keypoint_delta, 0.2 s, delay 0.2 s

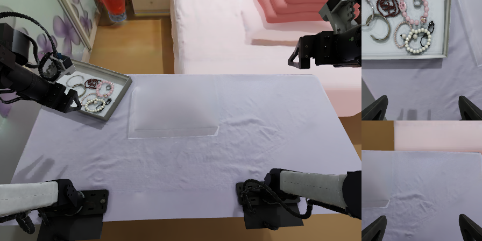R 334 309 331, -1 87 50, 100 -2 5, 94. L -346 460 295, 9 97 22, 94 -1 -35, 90. Camera 617, 2 89 45, 100 -3 0

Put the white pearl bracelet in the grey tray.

R500500500 L499497496500503487491503490
